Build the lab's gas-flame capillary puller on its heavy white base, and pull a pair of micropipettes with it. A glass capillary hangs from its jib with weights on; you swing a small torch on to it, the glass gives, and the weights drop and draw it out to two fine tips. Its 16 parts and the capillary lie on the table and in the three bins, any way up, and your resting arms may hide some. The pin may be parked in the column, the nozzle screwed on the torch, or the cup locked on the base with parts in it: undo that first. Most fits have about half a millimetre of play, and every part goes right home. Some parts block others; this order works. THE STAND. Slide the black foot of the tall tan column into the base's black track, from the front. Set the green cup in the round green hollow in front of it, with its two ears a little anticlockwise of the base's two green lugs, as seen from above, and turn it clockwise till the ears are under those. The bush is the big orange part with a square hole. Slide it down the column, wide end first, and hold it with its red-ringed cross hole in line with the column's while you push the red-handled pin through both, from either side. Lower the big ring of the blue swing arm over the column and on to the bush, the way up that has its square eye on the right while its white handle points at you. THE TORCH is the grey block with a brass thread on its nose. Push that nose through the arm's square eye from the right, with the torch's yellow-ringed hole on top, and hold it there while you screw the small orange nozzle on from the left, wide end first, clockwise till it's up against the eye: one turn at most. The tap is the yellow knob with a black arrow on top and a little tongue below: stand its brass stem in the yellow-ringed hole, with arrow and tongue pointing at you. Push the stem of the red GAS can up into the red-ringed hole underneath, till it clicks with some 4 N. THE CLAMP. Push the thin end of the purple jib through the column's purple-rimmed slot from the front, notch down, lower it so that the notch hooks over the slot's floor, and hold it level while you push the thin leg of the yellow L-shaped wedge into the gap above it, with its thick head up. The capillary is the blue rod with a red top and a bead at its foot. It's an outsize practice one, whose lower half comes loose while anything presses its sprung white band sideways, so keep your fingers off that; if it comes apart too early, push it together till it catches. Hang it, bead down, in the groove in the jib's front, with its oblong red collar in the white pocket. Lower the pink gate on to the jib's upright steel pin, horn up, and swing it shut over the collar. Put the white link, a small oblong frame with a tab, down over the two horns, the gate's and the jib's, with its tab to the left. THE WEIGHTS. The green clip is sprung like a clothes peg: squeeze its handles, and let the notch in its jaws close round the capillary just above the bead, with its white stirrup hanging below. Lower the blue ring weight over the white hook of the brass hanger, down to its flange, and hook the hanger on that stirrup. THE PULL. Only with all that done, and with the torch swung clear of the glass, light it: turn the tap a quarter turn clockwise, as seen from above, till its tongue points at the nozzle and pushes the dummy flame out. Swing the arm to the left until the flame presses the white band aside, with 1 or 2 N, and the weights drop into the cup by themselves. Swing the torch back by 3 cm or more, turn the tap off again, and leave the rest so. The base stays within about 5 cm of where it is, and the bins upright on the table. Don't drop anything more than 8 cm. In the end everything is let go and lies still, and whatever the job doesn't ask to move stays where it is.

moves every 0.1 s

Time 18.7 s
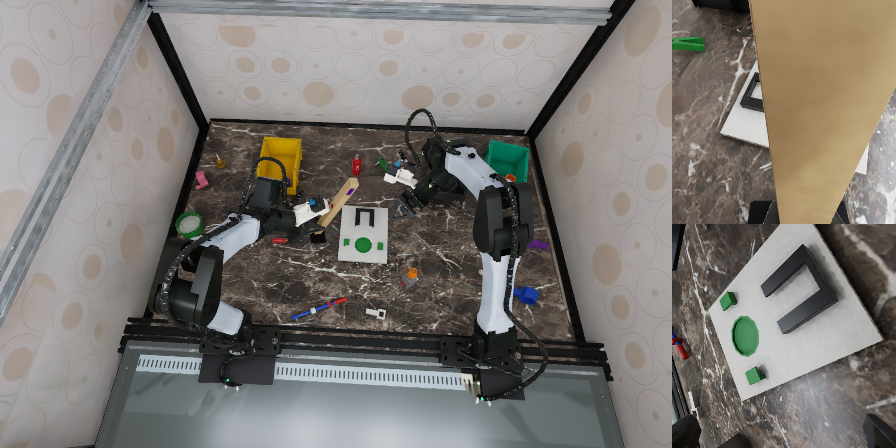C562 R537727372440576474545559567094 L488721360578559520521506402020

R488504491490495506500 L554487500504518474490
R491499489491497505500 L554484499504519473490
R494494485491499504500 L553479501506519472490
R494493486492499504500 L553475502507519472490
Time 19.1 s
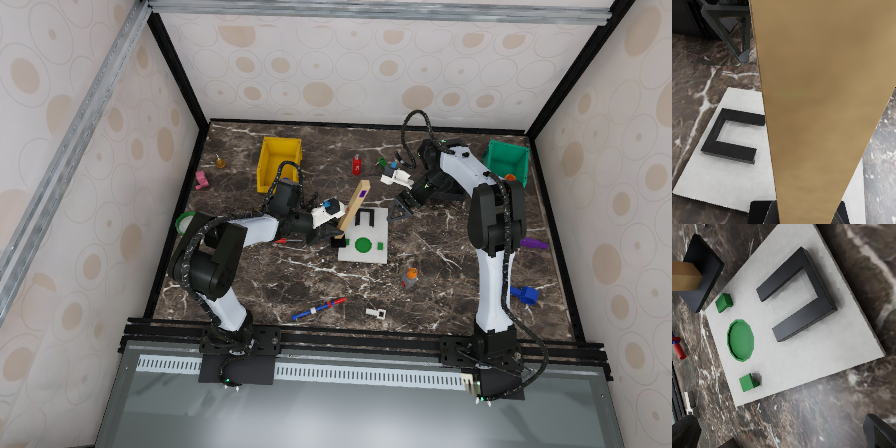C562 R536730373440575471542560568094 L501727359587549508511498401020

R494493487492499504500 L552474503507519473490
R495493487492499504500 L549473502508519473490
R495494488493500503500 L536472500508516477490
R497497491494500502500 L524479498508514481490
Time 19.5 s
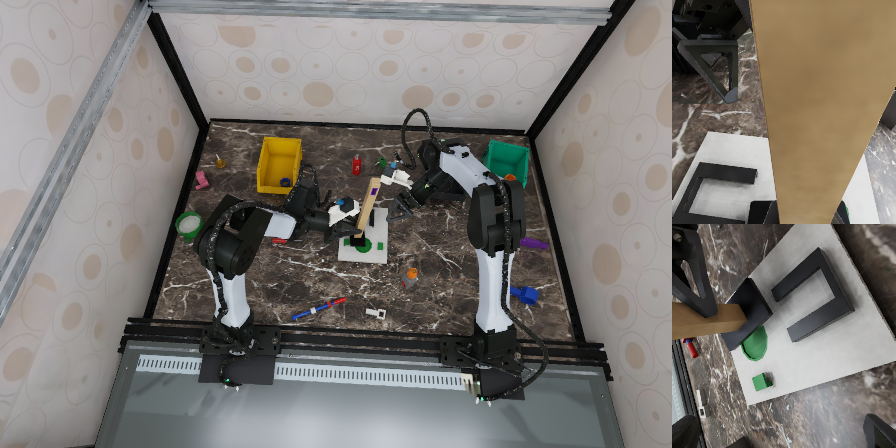C562 R535728371438572468540564566094 L513728360593537500502495400020

R499500494496500500500 L516485496508512484490
R500501496 L513486496509511486490
L510490494508510488490
L508490493508510489490
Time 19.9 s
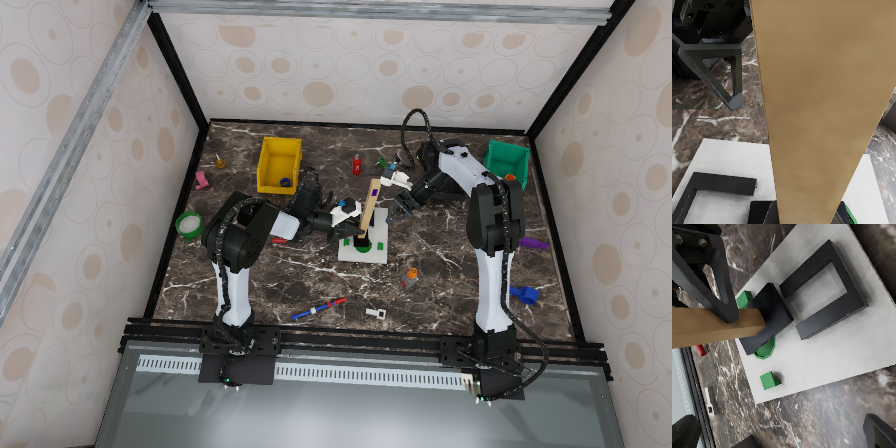C562 R534728370437570466540566564094 L515730361594535499501495400020

L507490493508510489490
L506492492507510489490
L506492492507510490490
L506490492507510490490
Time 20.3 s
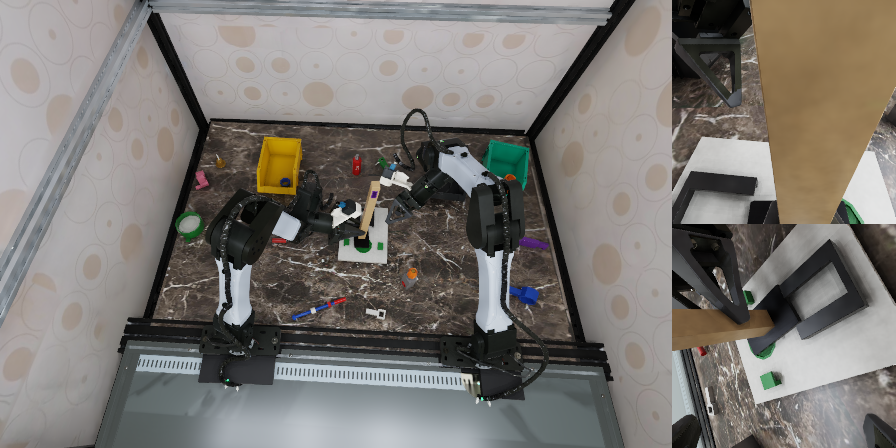C562 R534728370438570466540566564094 L515732361594534499500496400020

L505492491506509491490
L505495491505509491490
L504496491504509491490
L504496491504508492490
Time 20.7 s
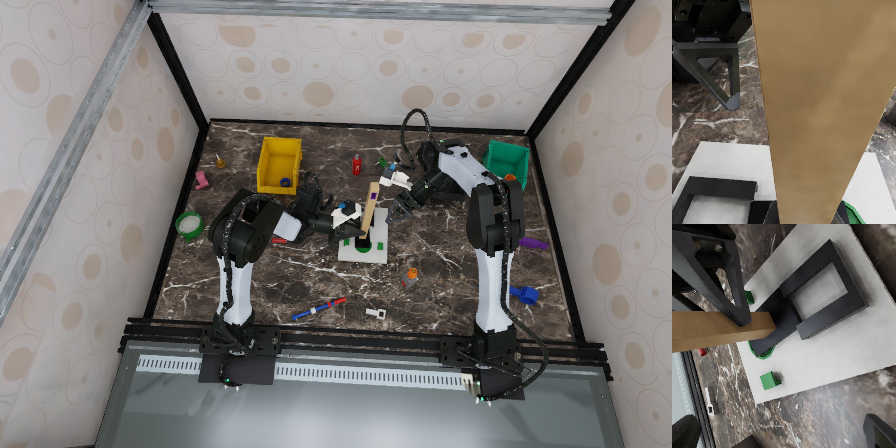C562 R534728370438570466540566564094 L515732361595532498499497400020

L503495491504508493490
L502495491503507494490
L502495491503507494490
L502495491503507494490
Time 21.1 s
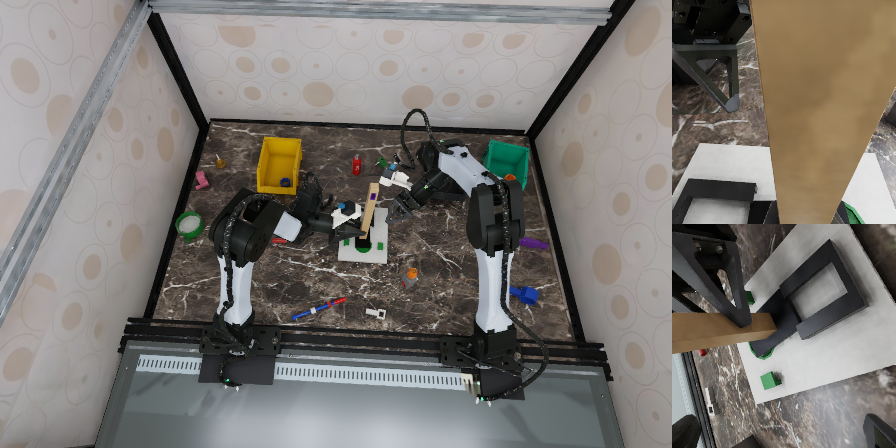C562 R534728370438570466540566563094 L516732361595531497498498400020

L502495491503507494490
L502495492502506495490
L501495493502505496490
L500495495502503497490
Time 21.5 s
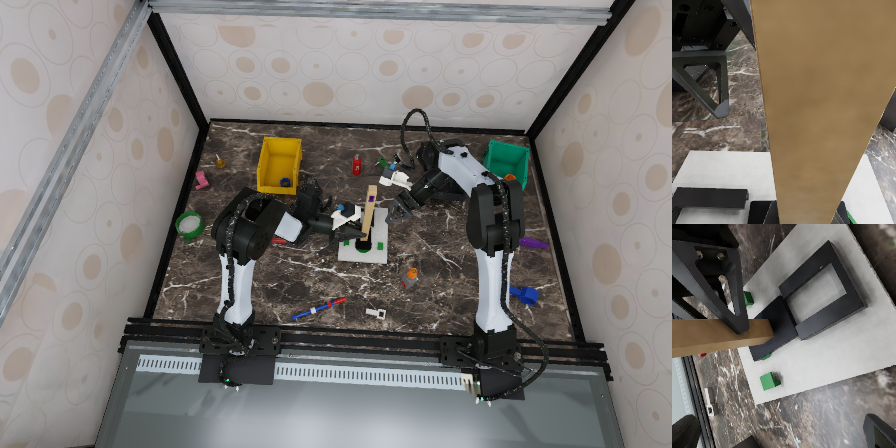C562 R534728370437570466540566564094 L516732360596528494494498400020

L500495497502502498490
L500496498
L500498499
hold
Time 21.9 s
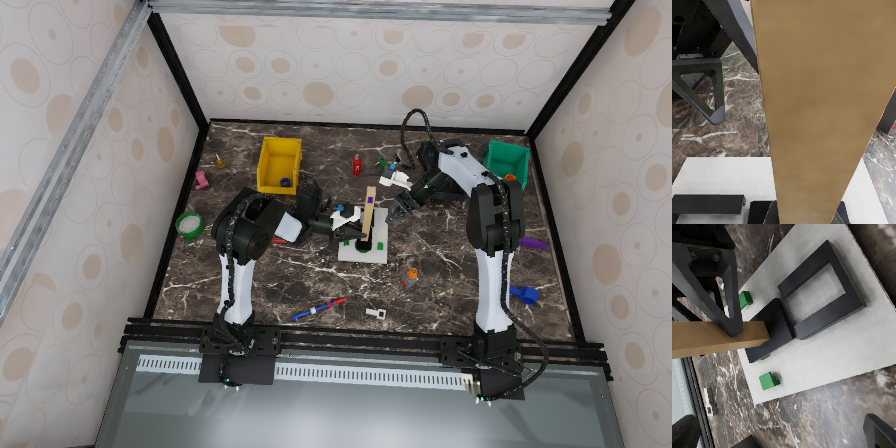C562 R534728370438571466540566564094 L516732359596526492492500400020

hold
hold
L500498501
L500498501
L500498501
L500498501
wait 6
L499500504
L498501506
L498502507
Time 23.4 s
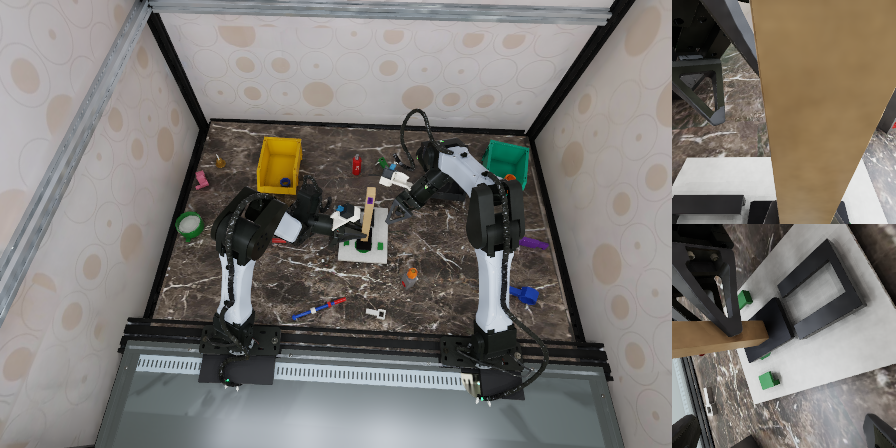C562 R534728370438571466540566564094 L516732359596526492492500400020

L499502507
L500501506
L500501506
L500500507
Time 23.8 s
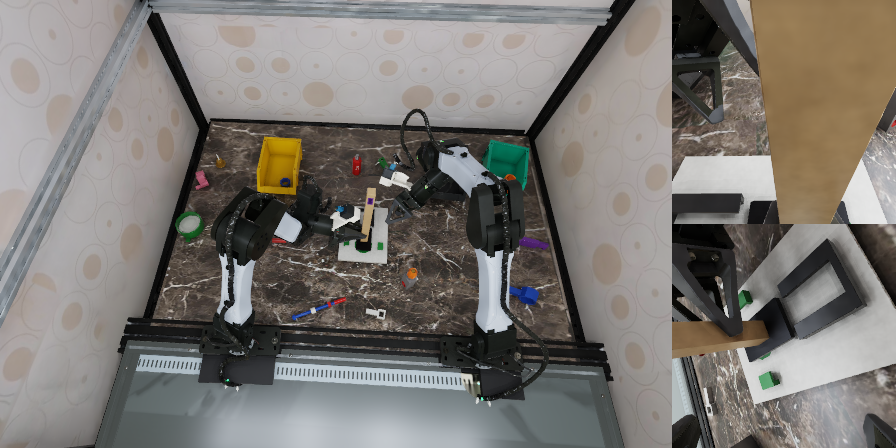C562 R534728370438571466540566564094 L516732359596527492492500400020

L500500507
L500501506
L500502503
L500504500
